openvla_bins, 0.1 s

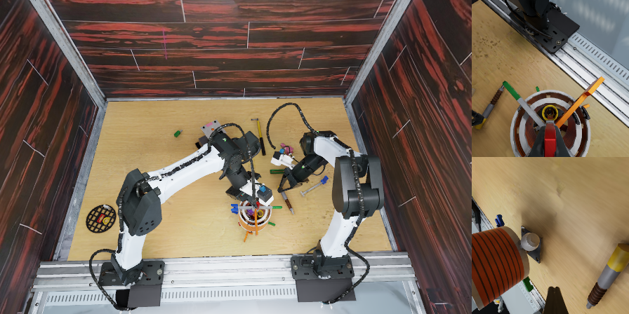R 159 116 927, -60 65 46, 62 2 78, 0. L 62 145 801, 49 78 39, -70 62 -36, 8. Camera 936, 1 -50 -86

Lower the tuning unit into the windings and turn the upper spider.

127 129 129 127 126 128 0 128 128 128 128 128 128 0
